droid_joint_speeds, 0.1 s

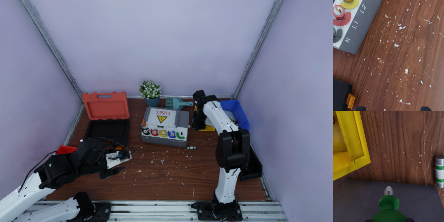R joints 11 111 99 -69 0 108, 392 -230 129, 13 3 -99, -98 15 -13, 30. L joints -49 49 59 -60 1 28, 146 130 232, 41 -50 -76, -91 -30 -29, 48. Camera -117 -69 877, 64 1 -77, 0 -100 -1

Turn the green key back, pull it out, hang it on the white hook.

[0.03, -0.01, -0.05, 0.09, -0.06, 0.02, 0.80, 0.00, 0.00, 0.00, 0.00, 0.00, 0.00, 0.46]
